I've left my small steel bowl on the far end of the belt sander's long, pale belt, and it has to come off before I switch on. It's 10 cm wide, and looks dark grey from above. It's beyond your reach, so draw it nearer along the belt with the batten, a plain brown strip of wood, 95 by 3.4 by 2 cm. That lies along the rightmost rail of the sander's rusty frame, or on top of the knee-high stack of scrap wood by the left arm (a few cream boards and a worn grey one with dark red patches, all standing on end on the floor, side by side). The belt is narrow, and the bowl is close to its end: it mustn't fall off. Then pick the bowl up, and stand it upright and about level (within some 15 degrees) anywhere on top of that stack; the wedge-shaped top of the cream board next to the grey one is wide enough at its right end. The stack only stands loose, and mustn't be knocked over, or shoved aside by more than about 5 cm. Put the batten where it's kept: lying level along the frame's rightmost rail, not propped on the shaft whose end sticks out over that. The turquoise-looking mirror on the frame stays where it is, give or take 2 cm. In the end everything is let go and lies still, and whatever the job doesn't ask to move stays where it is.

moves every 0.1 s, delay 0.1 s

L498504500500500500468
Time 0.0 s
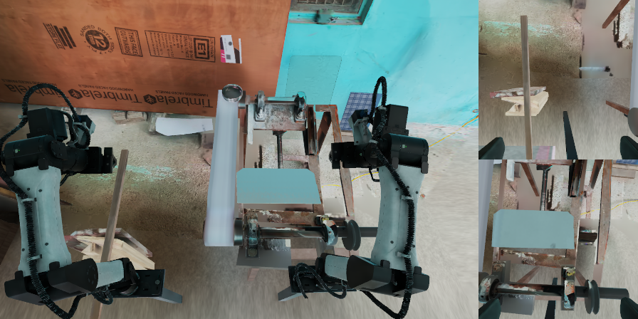C559 R577662347498587550600500504094 L400665344500589546600499502094

L496508500501500500468
L492517499501500500484
L487521498503500500500
L483524498506501501500
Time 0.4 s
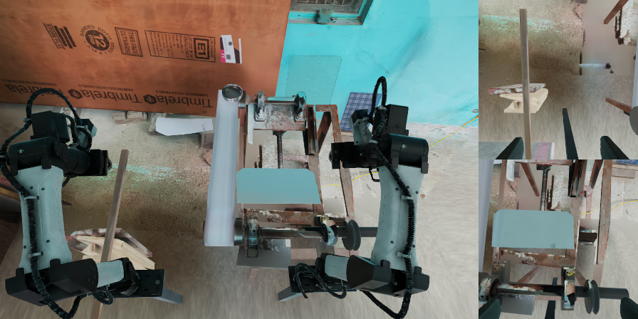C559 R577662347498587550600500504094 L398670344499590543600499504063

L483526500508503501500
L487520504509504501500
L487520506510504501500
L485522508511504501500
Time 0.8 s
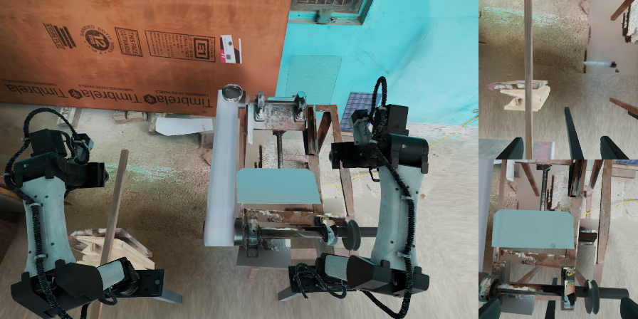C559 R577662347498587550600500504094 L392682341498590543600499506063

L483527505510504501500
L488516507509505501500
L488515508510505501500
L487517509511505501500
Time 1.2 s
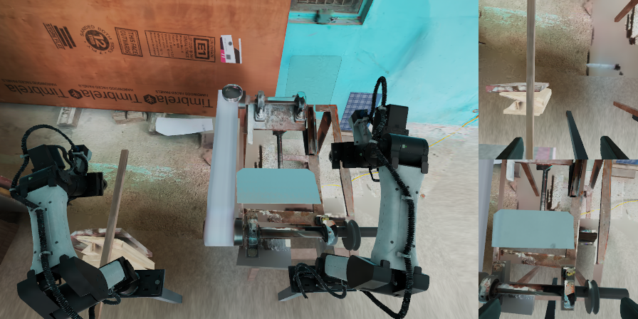C559 R577662347498587550600500504094 L387693340498589545600499507063

L483527505510504501500
L488518506509504501500
L487516508510505502500
L486519509510505502500
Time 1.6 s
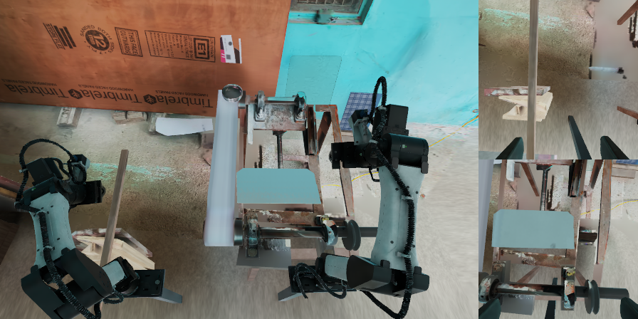C559 R577662347498587550600500504094 L382703339498588548600498507063

L482529506509504501500
L487522506507504501500
L486522508508505501500
L485524509509505501500
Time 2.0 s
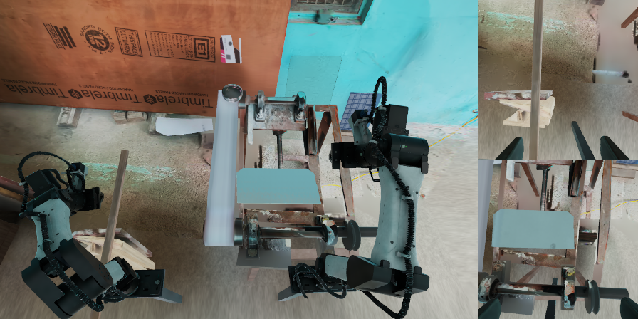C559 R577662347498587550600500504094 L376712338497586551600499508063

L482532506508504501500
L487524506507504501500
L487521507508505502500
L485523507509505502500
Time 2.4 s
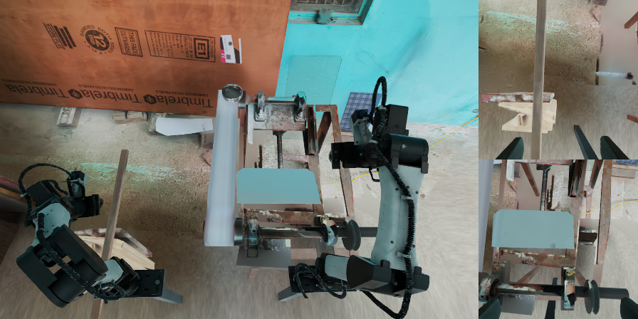C559 R577662347498587550600500504094 L372723338497585553600498508063

L483532503509504501500
L489524503507504501500
L490522504508505502500
L489522504510505503500
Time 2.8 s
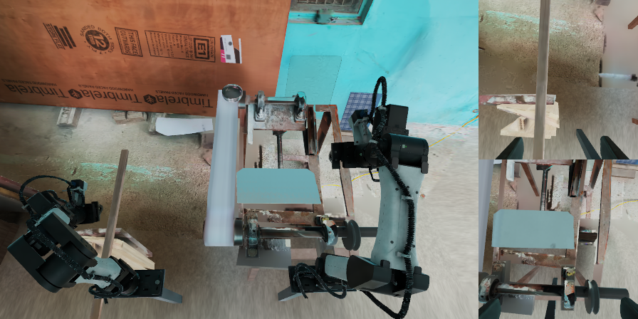C559 R577662347498587550600500504094 L367733336498583555600498508063

L488533499509504501500
L490537495509504501500
L490534496510504502500
L490532497511504504500
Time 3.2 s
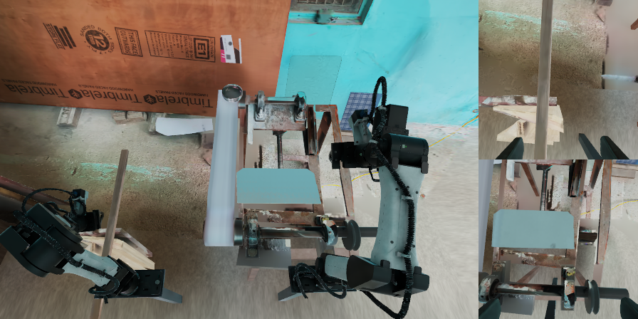C559 R577662347498587550600500504094 L364746333498582557600496508063

L493518502510505504500
L494518500510505504500
L494521498510505504500
L496532491509504502500
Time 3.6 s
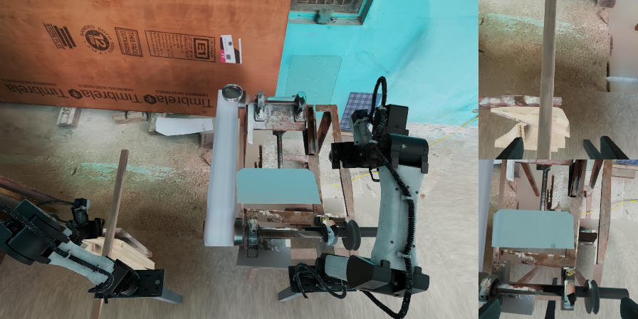C559 R577662347498587550600500504094 L361756330497579561600498508063

L500523494507504501500
L498520496509504503500
L495521497510504504500
L497532491509504502500
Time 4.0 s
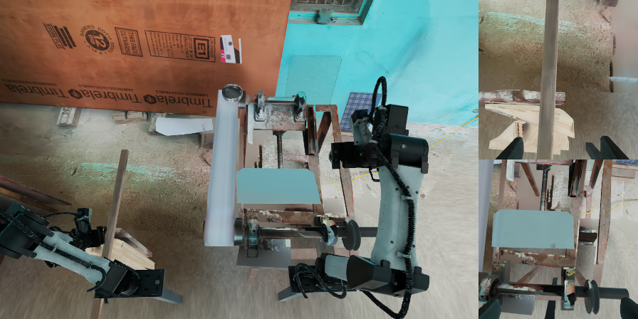C559 R577662347498587550600500504094 L360766326496577563600498508063

L498522495508504501500
L493519499509505504500
L488521500511505506500
L490531494510504504500
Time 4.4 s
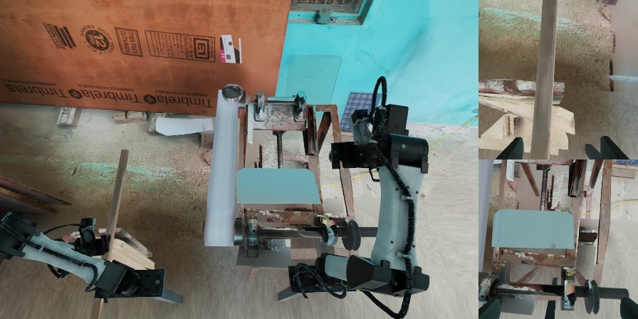C559 R577662347498587550600500504094 L360777321497576565600497509063

L495521496508503502500
L495518498508504503500
L495517499509505503500
L497522496509504501500
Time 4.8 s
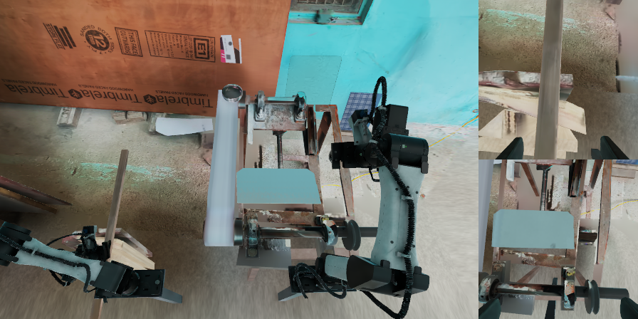C559 R577662347498587550600500504094 L358786318495574568600498509063

L501517496507503500500
L503512499507504500500
L503509501507504500500
L503509500507503500500
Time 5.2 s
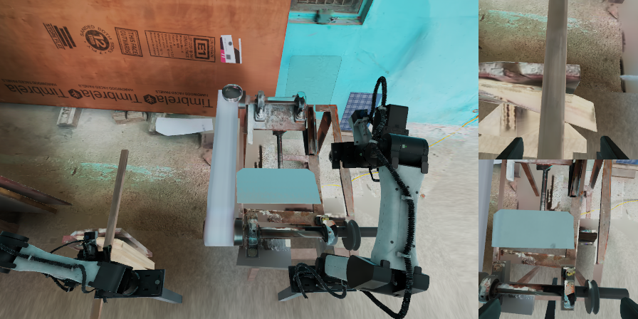C559 R577662347498587550600500504094 L357793315495572569600500508063

L505508500506503499500
L506506500506503498500
L505504502506503498500
L506504501506502498500
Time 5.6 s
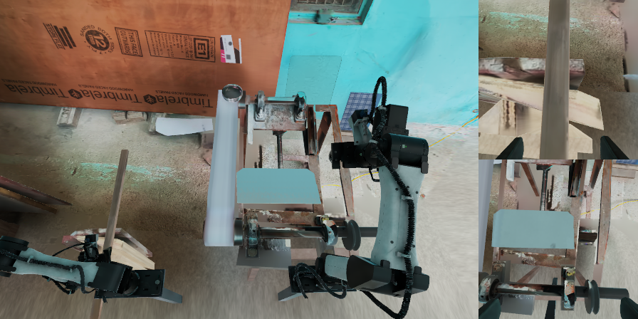C559 R577662347498587550600500504094 L355796314494571570600501508063

L508506501506502497500
L510506501506502496500
L508503502506502497500
L507500503506502497500
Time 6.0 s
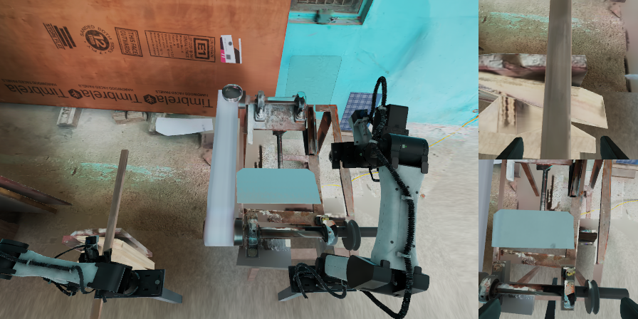C559 R577662347498587550600500504094 L355799313493570571600502508063

L508499503505502497500
L509499503505502497500
L509499503505502496500
L509499503505502496500
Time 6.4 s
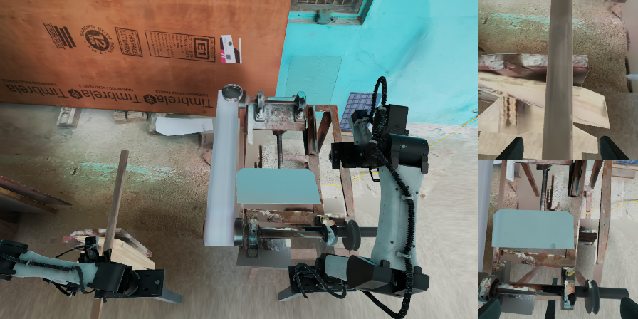C559 R577662347498587550600500504094 L355799313493570571600502507063

L508499503504502497500
L507499502503501497500
L507500501501501497500
L505501500500500497500
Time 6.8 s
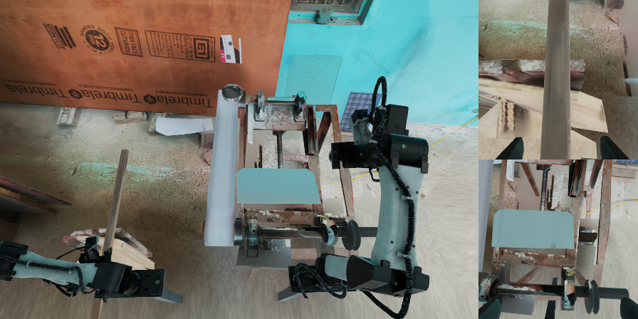C559 R577662347498587550600500504094 L356798314494567574600502506063

L504501500
L502501499
hold
hold
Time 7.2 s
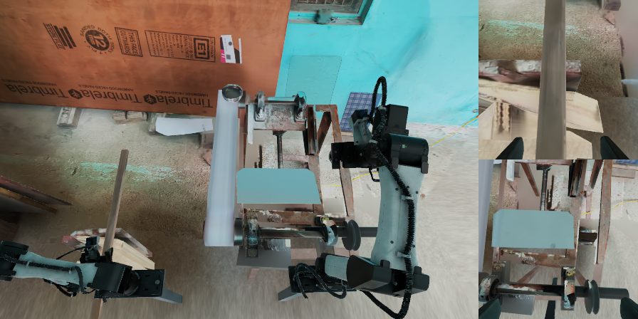C559 R577662347498587550600500504094 L357798314496567574600500506063

hold
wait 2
L498503501
L497506501501500500500
L494513503
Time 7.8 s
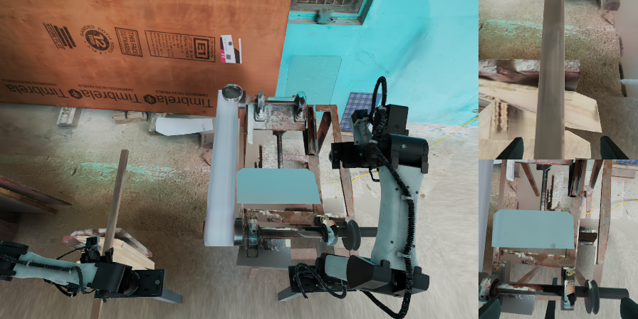C559 R577662347498587550600500504094 L357799314496567574600499506063

L493518504502501500500
L494519505
L497517506
L499513506
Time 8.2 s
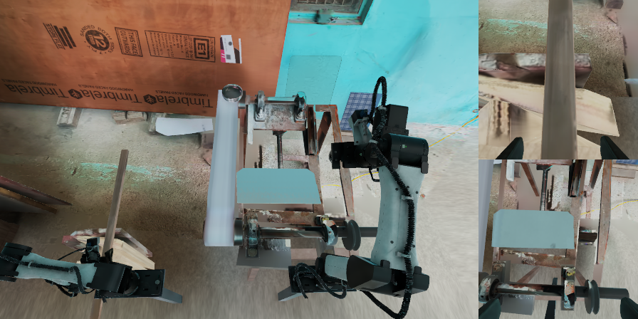C559 R577662347498587550600500504094 L354805315496566575600500505063

L501507505
L500506505
L500506505
L500508506
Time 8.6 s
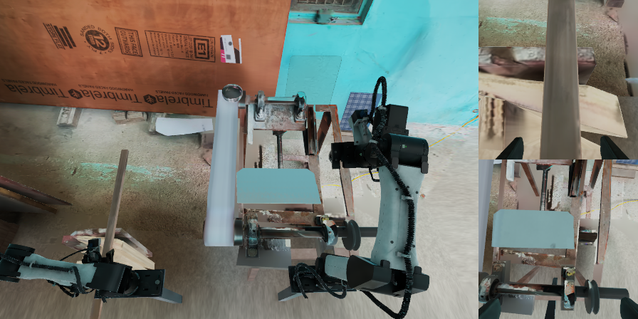C559 R577662347498587550600500504094 L354808315496566575600500505063

L500507507
L500504506
L498503506
L497504506
